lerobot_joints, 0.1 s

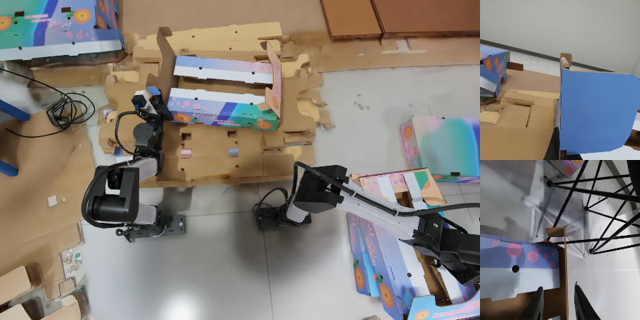R joints -118 86 79 -26 3 -49, -222 -630 295, -43 -73 -53, -76 -2 65, 29. L joints -8 84 24 68 -1 -14, 406 178 245, 98 -11 15, -14 -96 25, 3. Camera -151 -29 1017, 36 -6 -93, -8 -100 3
{"right_j1.pos": -118.3, "right_j2.pos": 86.2, "right_j3.pos": 79.5, "right_j4.pos": -25.7, "right_j5.pos": 2.5, "right_j6.pos": -49.0, "right_grip.pos": 32, "left_j1.pos": -8.1, "left_j2.pos": 84.3, "left_j3.pos": 24.1, "left_j4.pos": 68.4, "left_j5.pos": -1.5, "left_j6.pos": -14.1, "left_grip.pos": 3}

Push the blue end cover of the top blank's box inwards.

{"right_j1.pos": -119.3, "right_j2.pos": 88.3, "right_j3.pos": 78.6, "right_j4.pos": -23.2, "right_j5.pos": 1.1, "right_j6.pos": -51.5, "right_grip.pos": 32, "left_j1.pos": -8.1, "left_j2.pos": 84.3, "left_j3.pos": 24.1, "left_j4.pos": 68.4, "left_j5.pos": -1.5, "left_j6.pos": -14.1, "left_grip.pos": 0}
